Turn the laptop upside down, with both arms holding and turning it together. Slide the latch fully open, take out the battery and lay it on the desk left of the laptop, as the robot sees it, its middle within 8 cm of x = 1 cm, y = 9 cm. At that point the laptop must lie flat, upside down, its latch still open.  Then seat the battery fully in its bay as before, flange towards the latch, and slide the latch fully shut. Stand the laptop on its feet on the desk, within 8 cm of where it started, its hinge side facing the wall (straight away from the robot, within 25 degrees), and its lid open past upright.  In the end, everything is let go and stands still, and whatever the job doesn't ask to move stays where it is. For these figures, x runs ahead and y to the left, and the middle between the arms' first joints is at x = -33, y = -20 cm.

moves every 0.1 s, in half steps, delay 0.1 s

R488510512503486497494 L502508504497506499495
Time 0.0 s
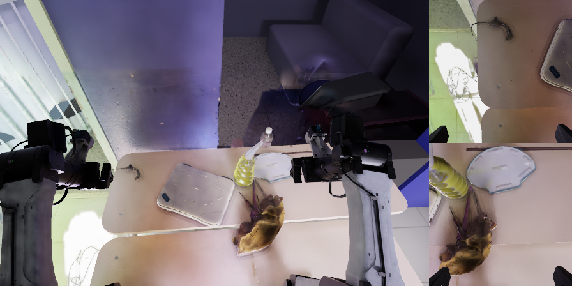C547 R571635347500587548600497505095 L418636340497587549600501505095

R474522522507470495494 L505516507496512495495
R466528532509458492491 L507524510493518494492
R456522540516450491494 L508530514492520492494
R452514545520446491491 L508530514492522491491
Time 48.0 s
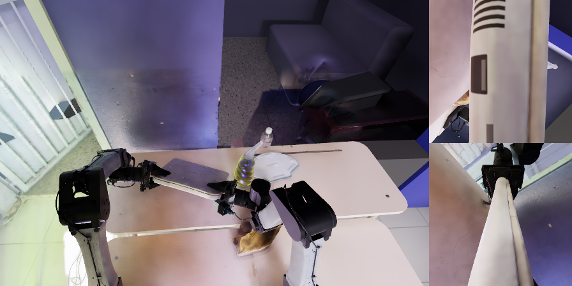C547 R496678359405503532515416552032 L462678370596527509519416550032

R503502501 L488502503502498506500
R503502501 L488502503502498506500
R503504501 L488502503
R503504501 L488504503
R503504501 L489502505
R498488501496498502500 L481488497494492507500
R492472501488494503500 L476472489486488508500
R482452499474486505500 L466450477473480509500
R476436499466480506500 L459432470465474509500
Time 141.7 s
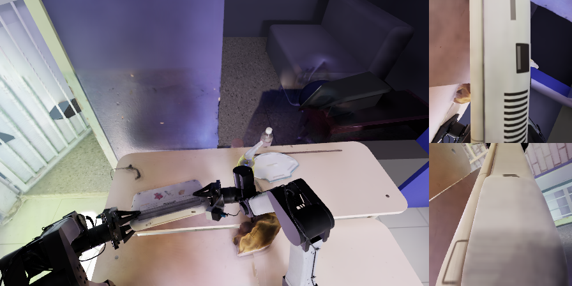C547 R485683351402518499483413546036 L444678331582522553492412548040

R501502497 L499480507509498492490
R501502497 L499480507509498492490
R501502497 L499480507509498492490
R501502497 L499480507509498492490
R501496497495500498504 L499474509507498491504
R502488499492502497500 L498468512502498490500
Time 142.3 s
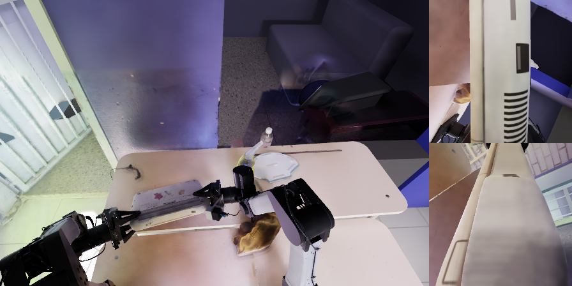C547 R485683351402518498483413546036 L444678331582522553492413548040

R503478501488502497500 L498458516497498488500
R502470504483502496500 L497450519491498489500
R506448508472504495500 L497430528478498485500
R507428512462504492500 L496412532469498483500
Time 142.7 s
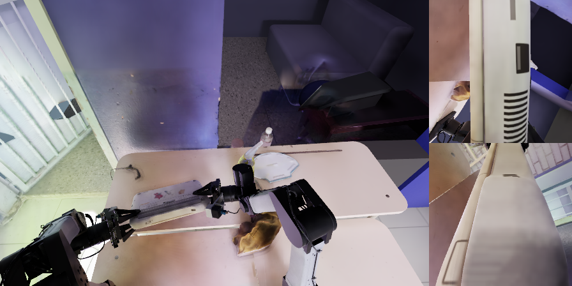C547 R485680352402521497481419555036 L444674332583525550490418557040

R510424513457506492500 L500408537462498482500
R512426512456508493500 L500412537462496482500
R514434512458508494500 L507422536462496482500
R515438511458510494500 L507430536460494482500
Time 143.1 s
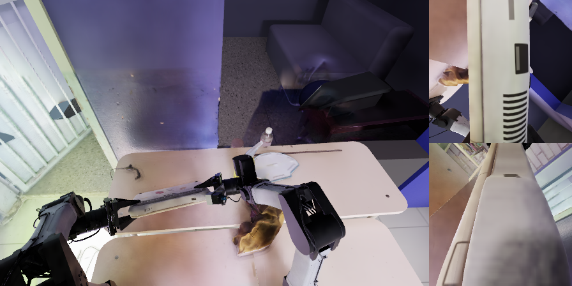C547 R486675353403524494479434572036 L445666335585531543487433574040

R519436514456512495500 L508432540461494480500
R522434515456516495500 L511434545462494477500
R524434516455518495500 L510440550461492475500
R524436516455520495500 L511446552460490473500
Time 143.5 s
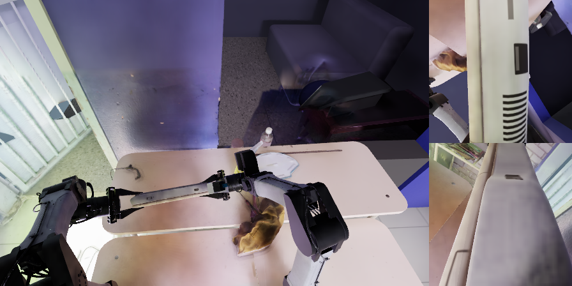C547 R489672354404527492479454586036 L448660339587536535484453587040

R523440512453522496500 L510454548457490475500
R520442511453524496500 L506458550457488475500
R518444507453524496500 L501466549453486477500
R517446508452526494500 L501470548450486475500
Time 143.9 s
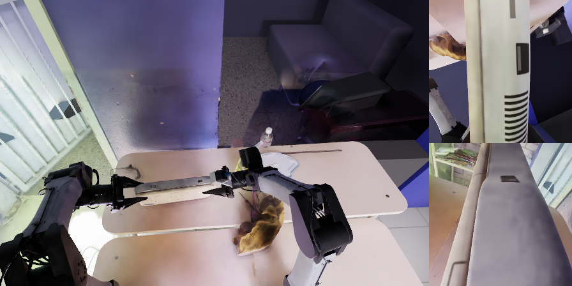C547 R493670355405529494486474595036 L450657344588538528482472594041

R514452507447528494500 L500476546449484476500
R514456507445530493500 L502482545447484477500
R513466505442532492500 L501490543447484477500
R513476505441532490500 L500498541447484477500
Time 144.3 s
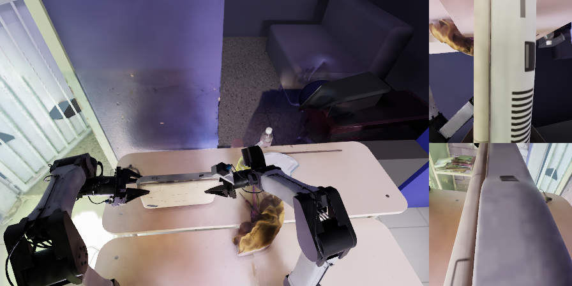C547 R494669355405531495493493600036 L451656348589539522479494598042

R510488504438534492500 L499512539445482478500
R510496502438536492500 L499518533446482480504
R508500499440534493500 L500520526450482480500
R509506496440532493500 L500526522451484482500
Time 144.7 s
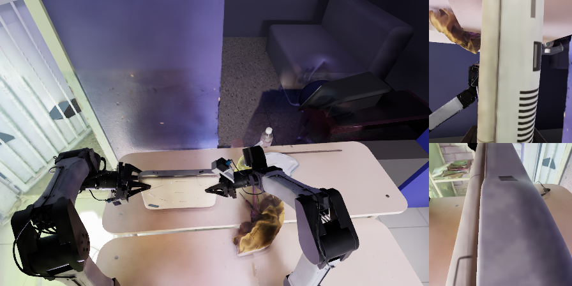C547 R495669356405532499501505600037 L451657353591537520475509596043

R508512494441530495500 L501532513452486485500
R508516492443528494500 L499540509453490492500
R508520492447526494500 L497546499449492498500
R507524491447524492500 L497554493444494502500
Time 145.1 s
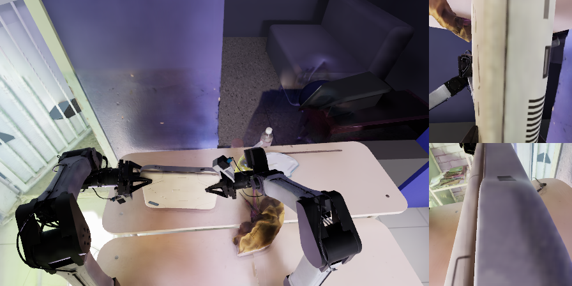C547 R495669356405531502507514599037 L451656357593529523473513595042

R509528490446524490500 L497558488441494504500
R508530488448522490500 L497560484441494505500
R508528488450520491500 L496560480442496507500
R508528488454520489500 L497558477445496508500
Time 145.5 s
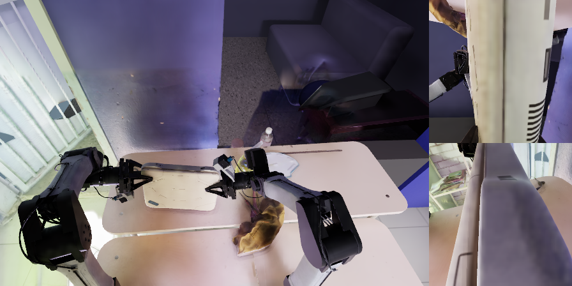C547 R495669356405530503509519598037 L451656359593527523472516595042

R508528488456518488500 L497558477445498508500
R508528488458518488500 L498558475446498510500
R508526488460518489500 L497558473446498510500
R509526490462516488500 L497556473448498511500
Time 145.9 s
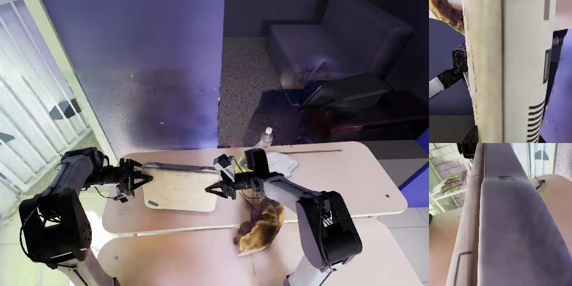C547 R495670356405530503510525596037 L451657359594526523472520594042

R508522492469514489500 L495552474453500513500
R507518501478512490500 L496546476463500516500
R505516507487512490500 L495542478470502517500
R505514511494512492500 L494538481477502517500
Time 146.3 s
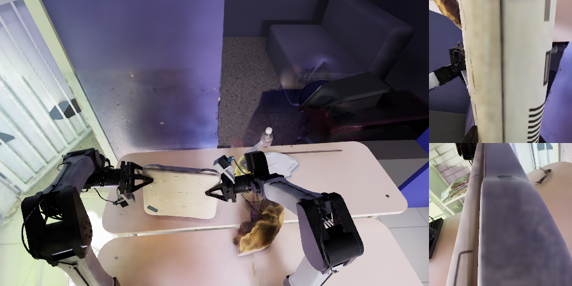C547 R496671352405531499511538592038 L451660358594527521471532590042

R505510517501512491500 L494532485484502518500
R504508520505512491500 L495530487487504516500
R505508522505510491500 L495528487487504516500
R503506523507510491500 L493526488492504517500
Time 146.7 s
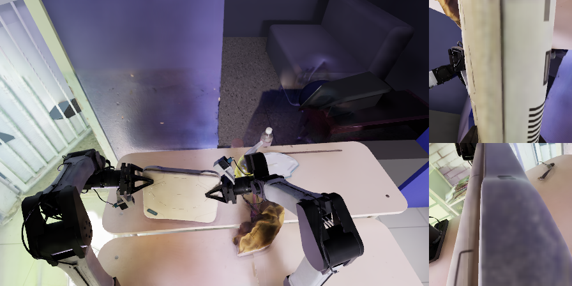C547 R496671352405531498512541590038 L451660357594528520470535589042

R503506523508510492500 L493526488492504517500
R503506523508510492500 L493524490491504515500
R503506523508510492500 L495524489493504514500
R505506522508510492500 L495524489493504514500
R505506522508510492500 L495524489493504514500
R505506522508510492500 L495522489493504514500
R504506520508508492500 L495522489493504514500
R504506520508508492500 L495522489493504514500
R503506518508508492500 L495522489493504514500
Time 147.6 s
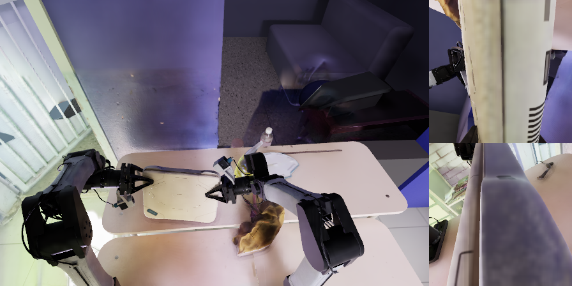C547 R496672352405531499513542590038 L451661357594528520470536588043

R503506518508508492500 L493522490493504514500
R503506518508508492500 L493522488493504514500
R503506518508506492500 L495522489493504514500
R503506516508506492500 L495522489493504514500
R503506516508506492500 L495522489493504514500
R503506516508506492500 L495522489493504514500
R503506518508506492500 L495522489493504514500
R503506516506506493500 L495522489495504513500
R503506516507506495500 L495522489495504513500
R503506516507506495500 L495520489495504513500
R503506516507506495500 L495520489495504513500
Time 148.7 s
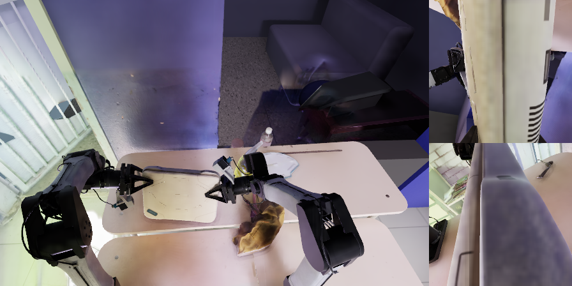C547 R495672352405532499513542590038 L451661357594529520470537588043

R503506516507506495500 L495520489495504513500
R504506516507506495500 L495520489495504513500
R504506516507506495500 L495520489495504513500
R504506516507506495500 L495520489495504513500
R502506514507506495500 L495520489495504513500
R504506514507506495500 L495520489495504513500
R501508508503512497514 L495522493497504512507
R501510502499516498511 L496524500497504512500
R498516496494524507509 L498524510494506511500
R489510468488516523500 L509518527501508506500
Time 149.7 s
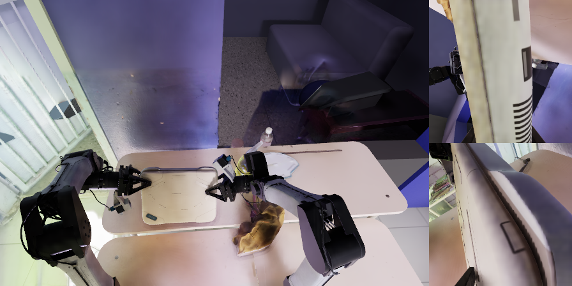C547 R497675358410539518533538586050 L448664357592534519466548581041

R487516469487518525500 L511518537497510503500
R480514467486516528500 L515514541496510502500
R475502472485512526500 L520510548496510502500
R471494473484508524500 L526506550497510499500
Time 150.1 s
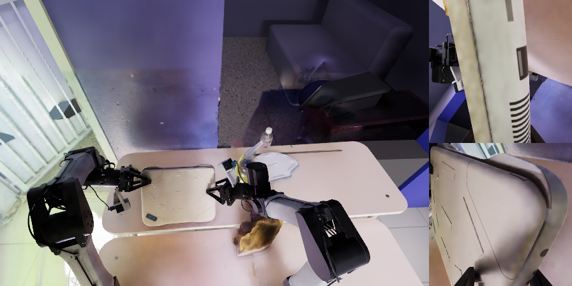C547 R499680362416537540553544573051 L447669362592536514464565567041

R468492481481504521495 L526508552497508499500
R468496485482502519495 L525514554495508498500
R464504483481496517494 L523518553506510499500
R461506480483490516494 L524520551518514501500
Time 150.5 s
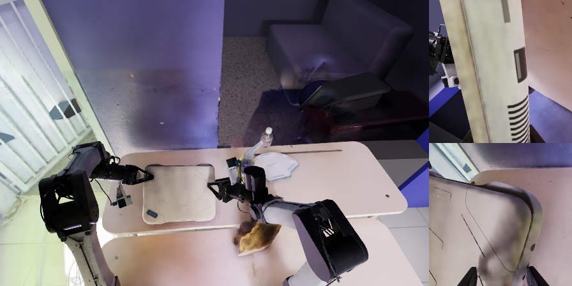C547 R501682368426538555567549556044 L447674368592537509464576554042

R459502470487480514494 L524510540528514503500
R456498469489476515494 L525510539534516507500
R454500469492474512494 L526510541536518508500
R454504469492474512494 L525514544537518510500
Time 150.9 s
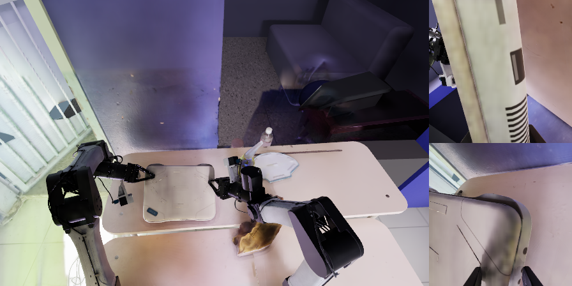C547 R501682371429539559570553549036 L447677370593537507465578551042

R455508467491472510494 L525516544538520512500
R455508465493470509494 L524514540540520513500
R455508467492470508494 L526514541543520514500
R455508465494470507494 L525514539546520515500
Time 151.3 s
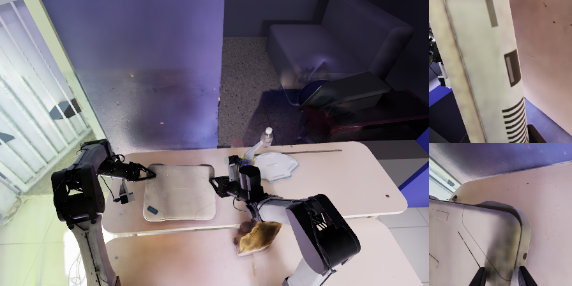C547 R501683373432540561571554544029 L447679372593537505466581548043

R455508465494468507494 L525514539548522516500
R455508467495468504494 L524516542549522518500
R455508465496468506494 L526514541549522518500
R454506463498466505494 L525512539551522517500
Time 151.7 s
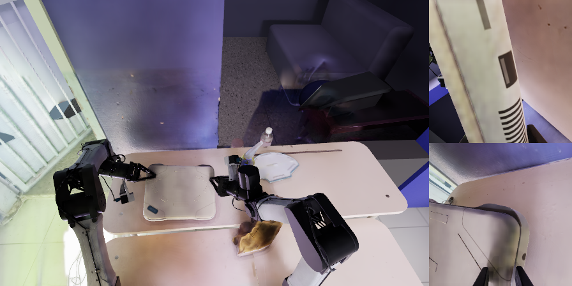C547 R501684374433542562573555542025 L447680372593537504466582547044

R453504461499466507494 L527508538552522519500
R453504461499464507494 L527508538554522518500
R453504461499464507494 L527508538553522517500
R452504459499462507494 L527506538553522517500
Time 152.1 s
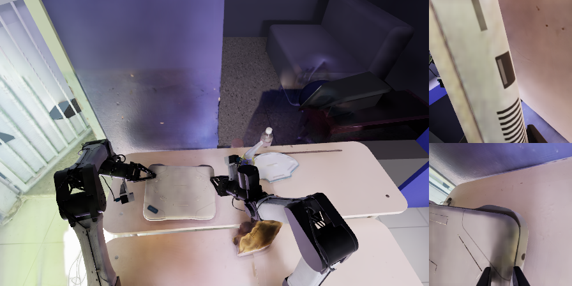C547 R502684374434542562573555541020 L447681372593537503466581547044

R452504459499462507494 L527506538553522517500
R452504459499462507494 L527506538553522517500
R452504459499462507495 L527506538553522517500
R452502459499462507495 L526506537553522517500
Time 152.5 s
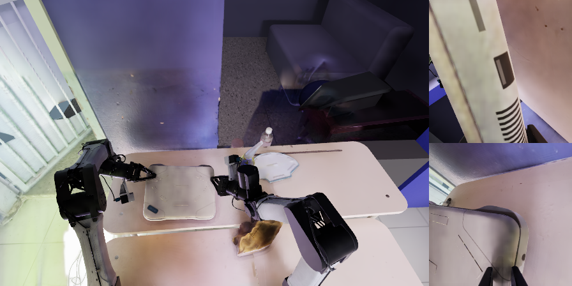C547 R502684374434542562573555540019 L447681373593537503466582547044

R452502459499462507507 L526506537553520517500
R452502459499462507500 L526506537553520517500
R452502459499462507500 L526506537553520517500
R500500500500500500500 L500500500500500500500
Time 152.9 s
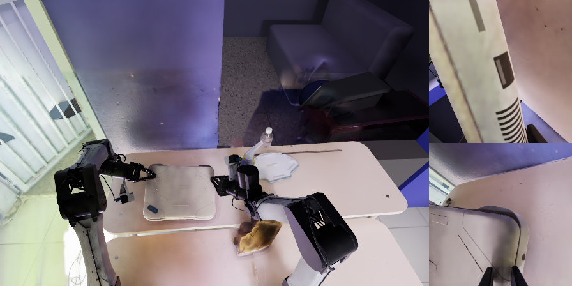C547 R502684374434542562573555540019 L447681373593537503466582547044

hold
hold
R484502483499484503507 L504494500
R464502466497470508500 L506494499
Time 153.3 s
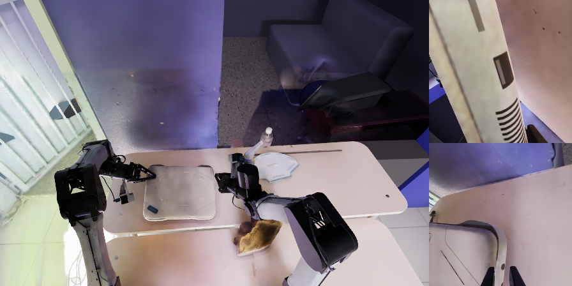C547 R507684379446543572581550530015 L446682373593536503466582545044

R454502459495464509500 L504494500
R454502459495464509507 L504494500
R455500461495466509500 L504494500
R460500463495468509500 L504494500
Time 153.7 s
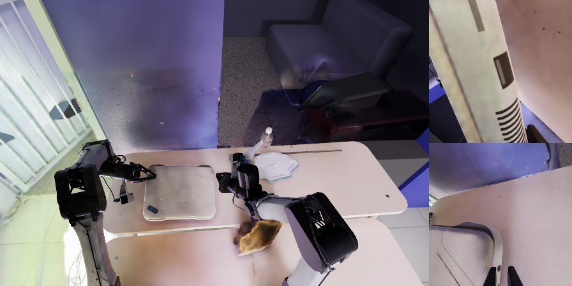C547 R506684378444543571580550533011 L446682373593537503466582545044

R466502467495472509507 L504494500
R470502469495476509500 L504494500
R476504473494480507500 L504496500
R481504480494486507507 L504496498
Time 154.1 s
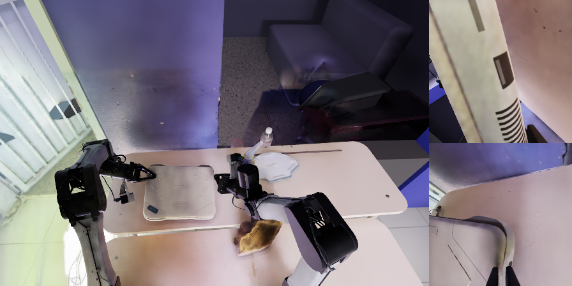C547 R504684377439542567577552537009 L447681373593537503466582546044

R483504481495488504500 L502496499
R486504482495490504500 L502498499
R489506485495492504507 L502496499
R490506487494492502500 L502498499
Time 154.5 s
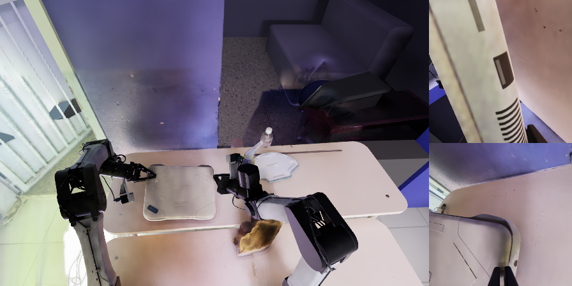C547 R503683376436541565575553539005 L447681373593537503466582546044

R493508488496494502500 L502498499
R495508493496498500507
R495508493
R495508493
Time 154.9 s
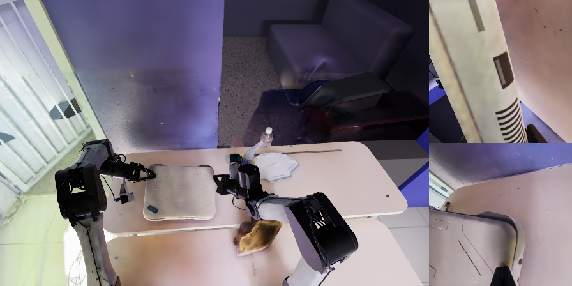C547 R502683376435541564574554540002 L447681373593537503466582546044

R498508494496500500507
R498508494
R498508494
R498508496497500497507
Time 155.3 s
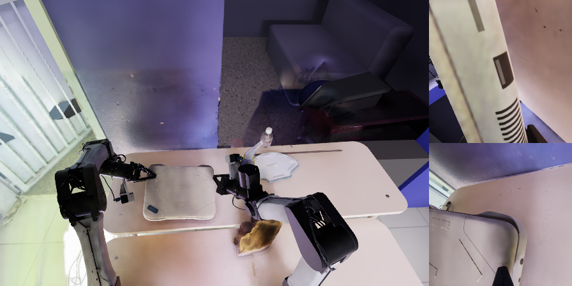C547 R502683375435541564574554541000 L447681373593537503466582546044

R498508496
R499500487498498496514 L502500499510502502500
R500494480499498494514 L502502499519504503500
R503488472499498492509 L500504500527506506500
R512486473502500488500 L500506500535508507500
R515472470508500488500 L506508504537512510500
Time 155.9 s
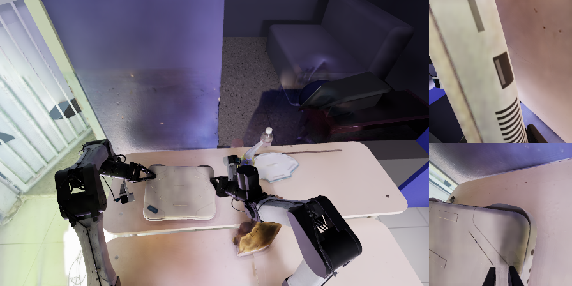C547 R500683370433544559573554542013 L446681372593537503466582546044

R521454474515502485500 L512510508538518517500
R523448477525500476500 L521518513537524521500
R519444483535500470500 L529524518540528527500
R521454487541498463500 L535532522541532530500
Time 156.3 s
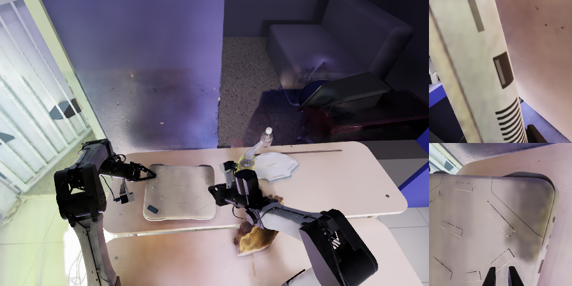C547 R499681360432549554573548549013 L448679373592538502466580550044

R521466487544498460500 L535548522540536533500
R522470491545498457500 L526560515536536539514
R523468492547498456500 L517574508533536542509
R522464495549498457500 L511574500520530537516
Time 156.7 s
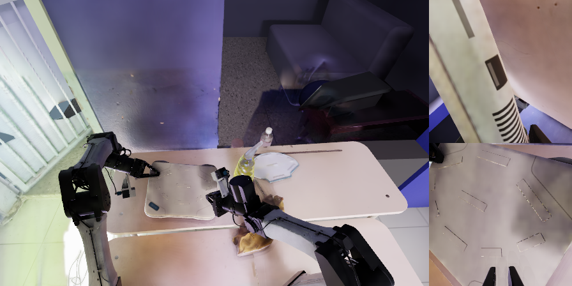C547 R497681351436555553574527562013 L451682375585552496462567564057

R523462497549498457500 L506554493512522528508
R523462497549498457500 L509546492510522524520
R523462497549498457500 L513534490508520518514
R521462498549498457500 L515526489506516515522
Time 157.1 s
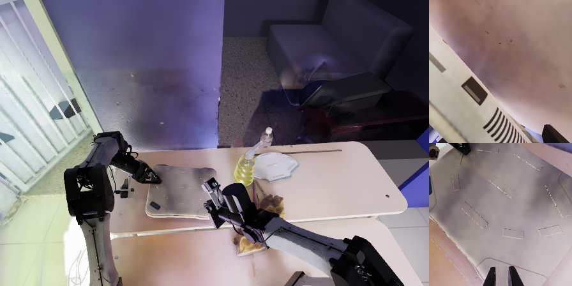C547 R495680343441560554569502573013 L449688372574566488458559569080

R521464498547498458500 L514518487505514511515
R518464501548500460500 L508514492503508507508
R517464504548500460500 L498510496
R511464506549500462500 L491504499502496495500
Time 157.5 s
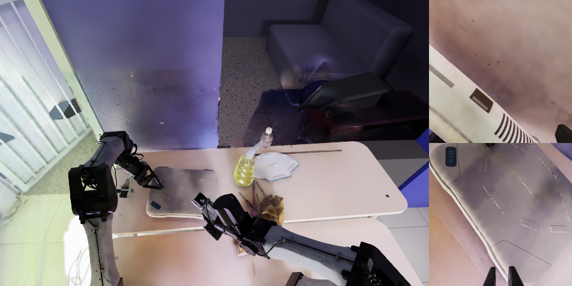C547 R494681335447564556557477579013 L449692371566574483457554572095

R508464508550500464500 L485500500501490493500
R500462511550500465500 L475498502501486491500
R495464513550500465500 L465494504502482490500
R492468517547502467500 L465484509506480489500
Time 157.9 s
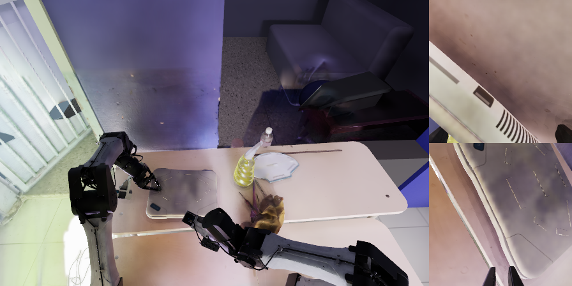C547 R492684328454565560540454580013 L446693370564575483456555571095

R491464524543504473500 L470478511507482486500
R489454531540506483500 L475478513511482489500
R492446538534512494500 L478486514509484492500
R490446539532512497505 L478488514509484492500
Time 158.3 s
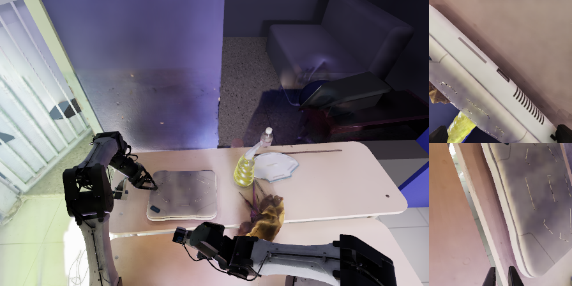C547 R490687324460566564524440577013 L444689369567573485456556570095

R490446537530512500505 L474496515510484493500
R486448534530510498500 L468506516509484496500
R485450532530508498500 L461512516507482497500
R484450533528508499500 L460512519510482498500
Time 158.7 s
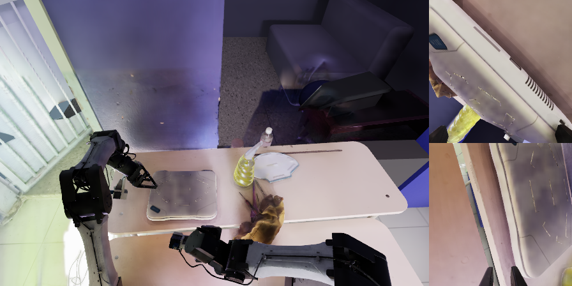C547 R489687323463565566517435574018 L444687369569571487456556570095

R485450532529510501500 L460512519511484500500
R487446536524512505500 L466512521511486500500
R490444539521514508500 L468514522511486500500
R494444542520514511500 L470516521511486500500
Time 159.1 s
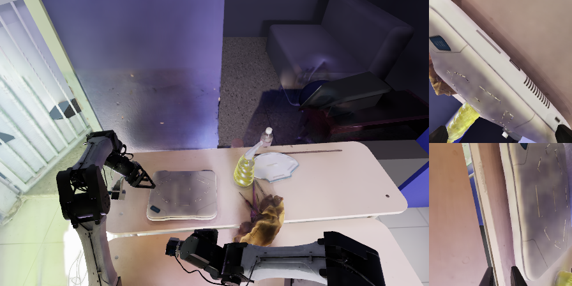C547 R487688322464564568512431571018 L443686368569571488455556569095

R496446541519514514500 L470516521511486500500
R495448539519514514500 L470516521511486500500
R495448539519514514500 L471516523511486500500
R493450535516512513500 L472518527512488502500
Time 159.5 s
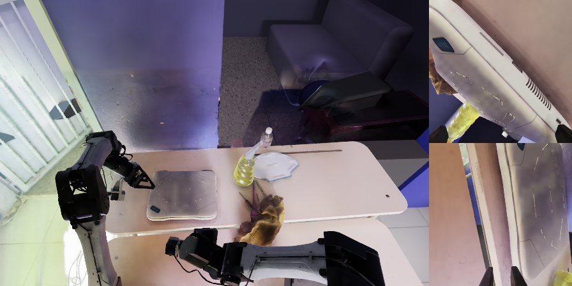C547 R487686323465562570513429570018 L442686367571570488454558568095

R493458529514510512500 L482516529514492503500
R497470519508508509500 L493512529514496503500
R499484507505504507500 L498508525512498503500
R501492502 L498504520510500502500
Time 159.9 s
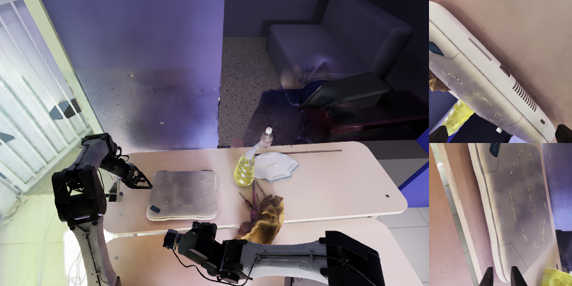C547 R487682327466557575519426565018 L440688369571570493451555568095

L499502513507500501500
L499500507
R501506497
R501506497
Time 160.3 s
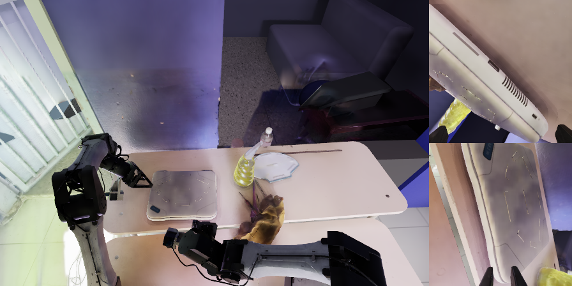C547 R486680327465555576520426564018 L439688371570571495451553569095

R501506497
R501506497
R501506497
R501506497
R502506499
R491516499502500488500 L493488488513504499491
R481526502507500480500 L484478478525508498491
R472534505512500471500 L479470466536510498471
R466532508516498467500 L472468464543512499475
